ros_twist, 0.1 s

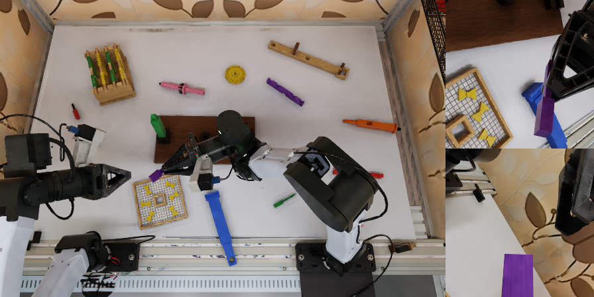R 198 114 157, -38 92 -6, 51 27 81, 9. L 171 205 203, 32 -67 -67, -22 -74 63, 31. Camera 7 -18 856, 33 0 -94, 0 -100 0

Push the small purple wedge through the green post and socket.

right_twist: {linear: {x: 0.000, y: 0.000, z: 0.000}, angular: {x: 0.00, y: 0.00, z: 0.00}}
right_gripper: {position: 0.000}
left_twist: {linear: {x: -0.040, y: -0.006, z: 0.015}, angular: {x: 0.02, y: -0.32, z: -0.19}}
left_gripper: {position: 0.031}
